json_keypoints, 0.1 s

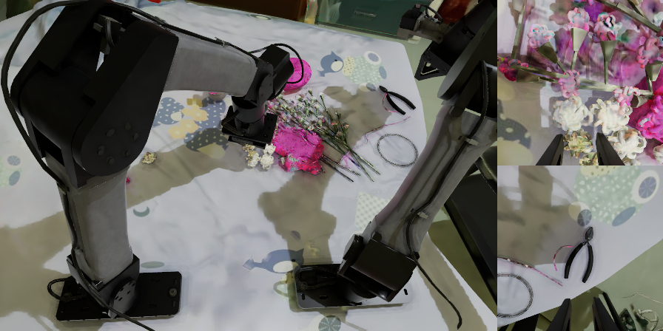R 427 -431 119, 26 10 -96, 73 -68 12, 23. L 312 -38 23, 20 -6 -98, -30 -95 0, 33. Camera -80 -2 562, 52 -4 -85, -5 -100 2
{"right": {"points": [395.9, -443.9, 234.7, 411.3, -416.9, 116.8, 442.2, -445.7, 121.9]}, "left": {"points": [287.4, -30.4, 140.7, 303.7, -63.0, 23.3, 319.4, -12.6, 23.4]}}

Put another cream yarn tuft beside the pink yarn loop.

{"right": {"points": [396.0, -443.8, 235.0, 411.3, -416.9, 117.1, 442.1, -445.5, 122.2]}, "left": {"points": [283.6, -27.4, 134.1, 298.5, -60.5, 16.5, 314.6, -8.8, 16.5]}}
